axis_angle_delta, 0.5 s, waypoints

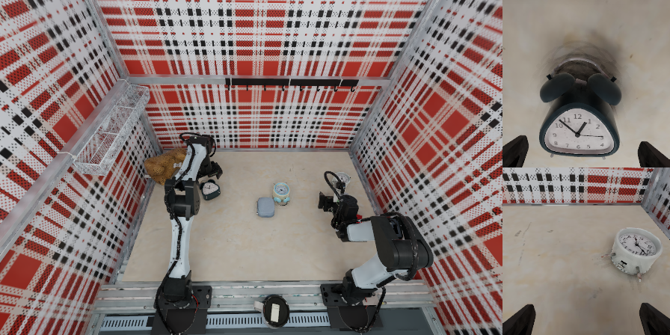R 391 -320 79, 93 -8 -36, -7 -100 4, 92. L 469 260 81, -1 0 -100, 48 -88 -1, 91. Camera -123 76 888, 64 -2 -77, -2 -100 2

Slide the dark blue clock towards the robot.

right position: 0.0 0.0 0.0
left position: -0.4 0.4 -5.3; rotation: 0.20 -0.55 0.81 0.9; gripper: 9.2
